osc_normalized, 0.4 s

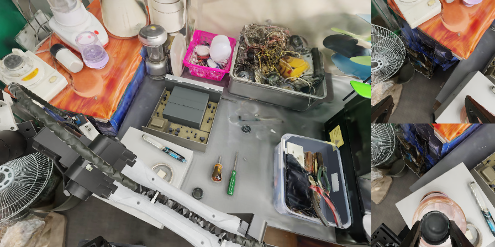R 241 226 228, 40 33 -85, 65 -76 1, 39. L 257 388 293, 59 30 -75, 46 -89 0, 92. Camera 84 9 699, 50 4 -86, 9 -100 1

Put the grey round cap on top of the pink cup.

[-0.002, 0.015, 0.080, 0.061, -0.040, 0.007, -0.12, 0.000, 0.000, 0.000, 0.000, 0.000, 0.000, -1.00]
